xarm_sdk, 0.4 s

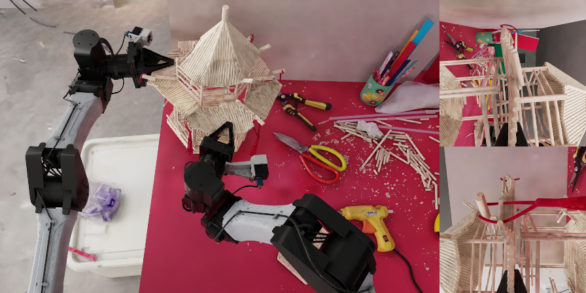R 429 -38 194, 94 -35 2, 3 4 -100, 5. L 611 102 198, 6 -100 0, -4 0 100, 7. Camera -14 -7 887, 50 -2 -87, -1 -100 1
right.set_servo_cartesian([429.3, -38.0, 194.4, -89.1, 2.9, -110.5])
right.set_gripper_position(46)
left.set_servo_cartesian([610.8, 101.6, 198.0, 89.8, -2.5, 3.7])
left.set_gripper_position(62)

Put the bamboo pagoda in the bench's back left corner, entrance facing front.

right.set_servo_cartesian([429.8, -29.1, 159.4, -90.3, -1.3, -110.2])
right.set_gripper_position(0)
left.set_servo_cartesian([618.6, 99.9, 161.4, 90.2, 1.9, 4.7])
left.set_gripper_position(12)
